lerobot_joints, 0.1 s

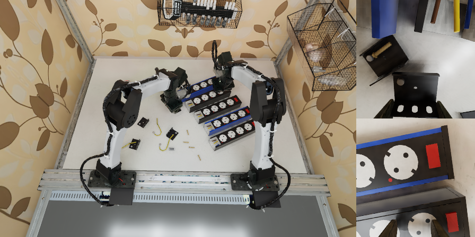R joints 15 124 97 -46 0 -1, 470 -182 59, 29 8 -95, 27 -96 0, 40. L joints -35 124 97 -58 1 19, 355 58 45, 5 -5 -100, -80 -60 -1, 50. Camera -184 17 884, 50 1 -87, 2 -100 0
{"right_j1.pos": 14.5, "right_j2.pos": 123.6, "right_j3.pos": 97.1, "right_j4.pos": -45.8, "right_j5.pos": -0.1, "right_j6.pos": -0.9, "right_grip.pos": 43, "left_j1.pos": -34.8, "left_j2.pos": 123.8, "left_j3.pos": 96.6, "left_j4.pos": -57.9, "left_j5.pos": 0.8, "left_j6.pos": 18.7, "left_grip.pos": 53}

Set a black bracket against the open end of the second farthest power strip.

{"right_j1.pos": 14.6, "right_j2.pos": 124.1, "right_j3.pos": 97.1, "right_j4.pos": -46.1, "right_j5.pos": 0.0, "right_j6.pos": -0.9, "right_grip.pos": 42, "left_j1.pos": -36.5, "left_j2.pos": 124.8, "left_j3.pos": 96.9, "left_j4.pos": -52.9, "left_j5.pos": 4.0, "left_j6.pos": 25.8, "left_grip.pos": 42}
